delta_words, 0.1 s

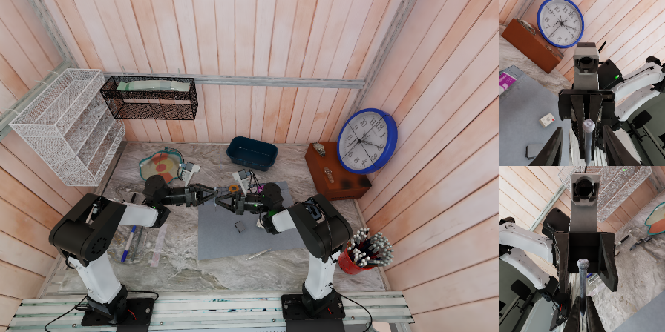R -76 668 400, -100 -4 4, 0 73 69, 6. L -93 653 421, 99 -4 9, 4 -73 -68, 41. Camera 853, 3 77 64, 100 -4 0

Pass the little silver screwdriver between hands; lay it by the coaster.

R left 1 up 2 away 2 tipaway 0 close 6 L up 4 near 1 tipaway 1 open 1
